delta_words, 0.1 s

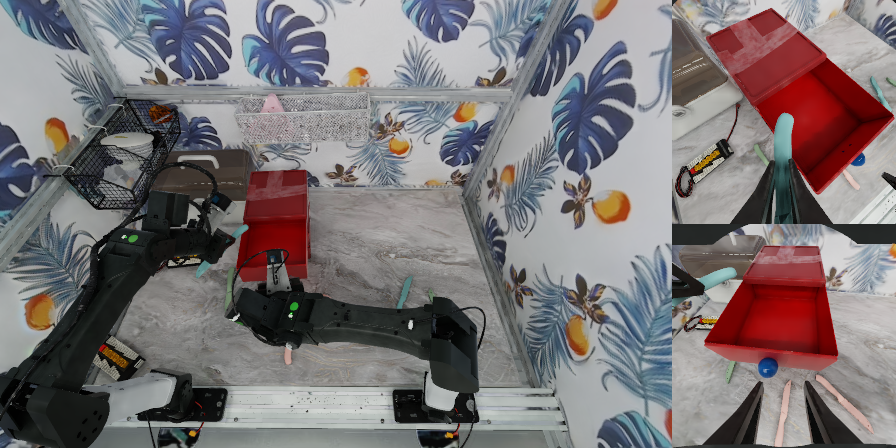R -130 649 346, -17 54 82, 98 1 19, 43. L -261 605 437, 37 73 58, 84 1 -55, 16. Camera 872, 0 78 63, 100 0 0

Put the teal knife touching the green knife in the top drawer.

R right 37 up 2 away 5 tipnear 1 cw 5 open 1 L right 26 down 7 away 11 tipnear 2 cw 1 tipleft 1 close 16
